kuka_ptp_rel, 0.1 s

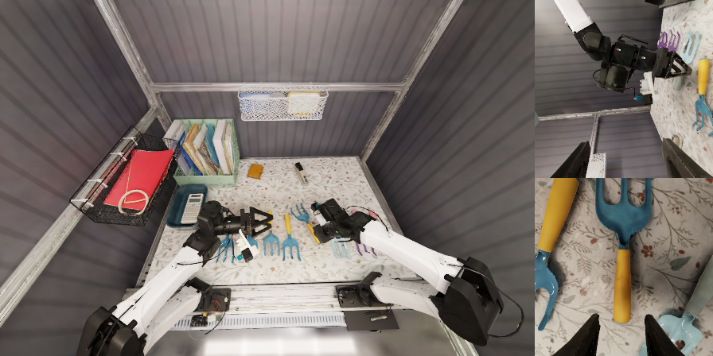R joints 31 72 45 -44 3 8, 225 -171 78, 30 13 -95, 41 -91 0, 40. L joints -24 56 30 17 60 101, 194 56 258, 9 -99 -5, 3 6 -100, 67. Camera -50 59 796, 63 -1 -78, -2 -100 -1

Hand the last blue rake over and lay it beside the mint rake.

R: PTP_REL {A1 -0.02, A2 0.10, A3 -0.23, A4 0.32, A5 -0.01, A6 -0.02}
L: GRIP(68.2)
